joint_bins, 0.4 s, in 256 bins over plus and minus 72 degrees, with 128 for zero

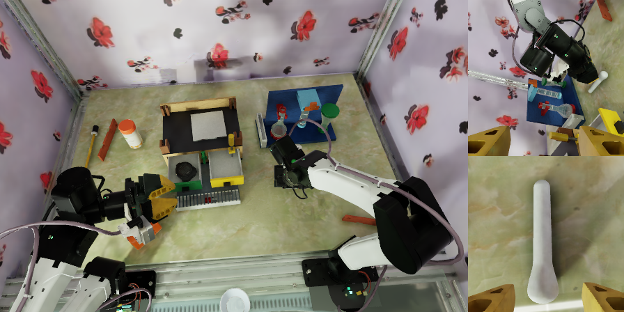R joints 29 81 44 -34 14 31, 270 -201 50, 39 -6 -92, -9 -100 2, 41. L joints -16 32 33 -19 61 86, 143 113 270, 21 -97 -15, -37 6 -93, 43. Camera -117 -19 841, 52 -2 -85, -7 -100 -2

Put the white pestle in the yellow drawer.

128 128 128 128 128 128 112 128 128 128 128 128 128 121
